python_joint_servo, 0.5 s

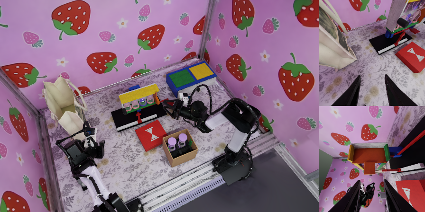R joints 22 94 25 69 -18 91, 366 -100 170, 77 64 -1, -2 0 -100, 49. L joints 14 67 40 -19 35 30, 326 287 157, 70 -42 -58, -51 -86 0, 52. Camera -185 196 1096, 50 -24 -83, -43 -90 -1
right.servo_j([0.391, 1.643, 0.430, 1.203, -0.306, 1.586])
right.gripper.move(0.049)
left.servo_j([0.250, 1.161, 0.700, -0.323, 0.617, 0.521])
left.gripper.move(0.052)

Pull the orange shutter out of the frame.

right.servo_j([0.392, 1.641, 0.435, 1.199, -0.270, 1.580])
right.gripper.move(0.048)
left.servo_j([0.250, 1.161, 0.700, -0.322, 0.618, 0.521])
